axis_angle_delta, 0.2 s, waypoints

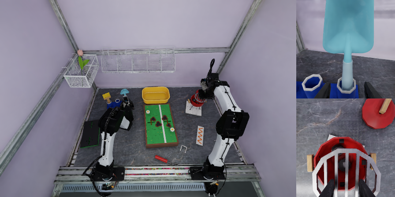R 478 -353 168, 42 0 -91, 2 -100 1, 31. L 514 238 94, 97 26 -2, 26 -97 -2, 47. Camera -118 54 877, 64 0 -77, -1 -100 -1

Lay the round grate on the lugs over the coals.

right position: 1.2 0.7 -0.6; rotation: 0.09 -0.43 0.90 1.6; gripper: 2.5
left position: 0.0 0.0 0.1; rotation: -0.41 -0.48 -0.77 0.8; gripper: 4.9
